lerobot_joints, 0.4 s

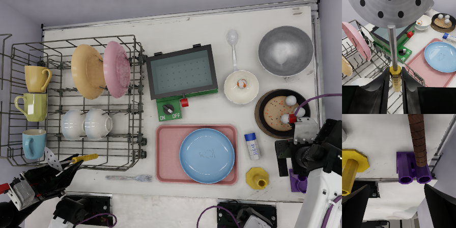R joints -32 89 65 -67 3 -37, 180 -452 112, -4 -4 -100, 9 -100 3, 86. L joints -18 34 47 -21 27 4, 215 157 331, 70 -70 -13, -71 -71 -1, 16. Camera 288 -206 876, 8 19 -98, 0 -98 -19
{"right_j1.pos": -31.6, "right_j2.pos": 88.9, "right_j3.pos": 64.7, "right_j4.pos": -66.7, "right_j5.pos": 3.2, "right_j6.pos": -36.7, "right_grip.pos": 96, "left_j1.pos": -17.8, "left_j2.pos": 34.4, "left_j3.pos": 47.2, "left_j4.pos": -20.8, "left_j5.pos": 27.0, "left_j6.pos": 4.2, "left_grip.pos": 18}

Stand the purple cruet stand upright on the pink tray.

{"right_j1.pos": -36.6, "right_j2.pos": 94.2, "right_j3.pos": 68.9, "right_j4.pos": -70.3, "right_j5.pos": 5.3, "right_j6.pos": -41.8, "right_grip.pos": 97, "left_j1.pos": -17.8, "left_j2.pos": 34.4, "left_j3.pos": 47.2, "left_j4.pos": -20.8, "left_j5.pos": 27.0, "left_j6.pos": 4.2, "left_grip.pos": 0}
